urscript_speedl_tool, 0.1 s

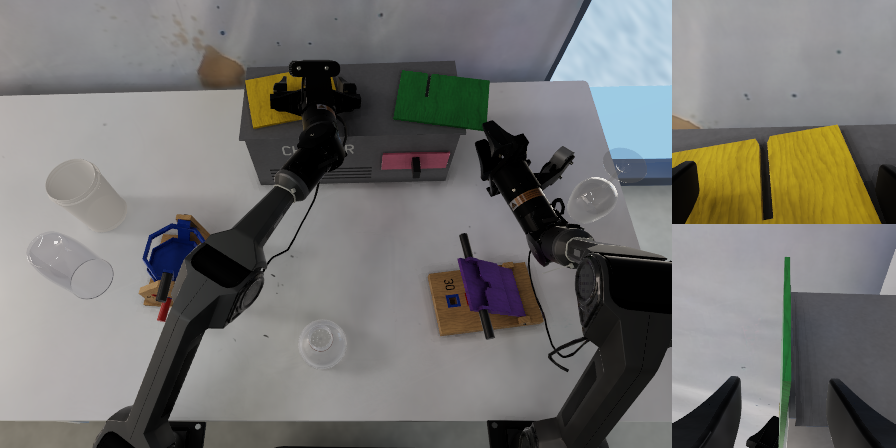R 246 683 506, -33 -1 94, 0 100 0, 46. L -72 669 632, -13 35 93, 99 14 8, 99. Camera 852, -4 90 44, 100 4 0

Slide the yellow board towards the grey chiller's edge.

speedl(in_tool([0.000, 0.000, 0.000, 0.00, 0.00, 0.00]), a=5) # right
rq_move(139) # right
speedl(in_tool([0.004, -0.070, 0.038, 0.12, -0.02, -0.04]), a=5) # left
rq_move(0) # left
